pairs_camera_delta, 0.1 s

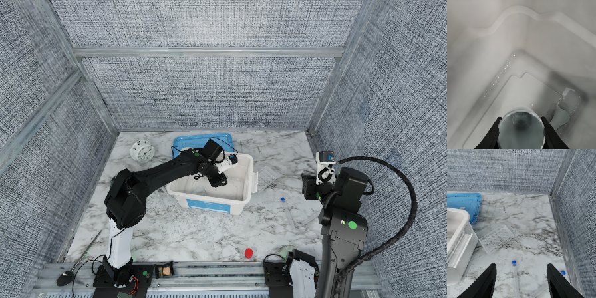R 291 88 672, 3 -33 94, 100 -2 -4, 54. L -2 132 904, 46 41 79, 42 67 -60, 42. Camera 877, 0 -64 -77

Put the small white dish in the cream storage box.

R: position x=+0 y=+0 z=+0 rotation rx=+0.0 ry=+0.1 rz=+0.1 grip=+1 | L: position x=+16 y=+11 z=+24 rotation rx=+1.9 ry=+0.1 rz=+1.2 grip=-42
